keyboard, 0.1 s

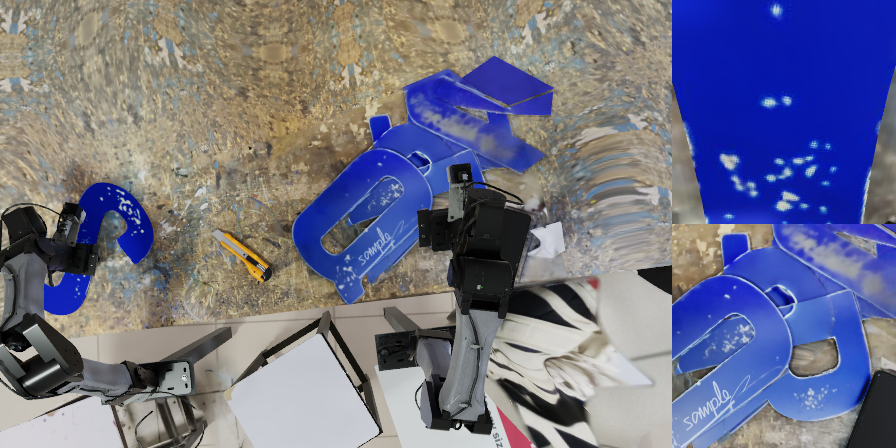R 198 1099 92, -4 88 48, 99 -1 10, 92. L -589 1408 14, 1 100 1, 99 -1 -14, 83. Camera 1422, -1 100 6, 100 1 0

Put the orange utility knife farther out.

L> w1 z2
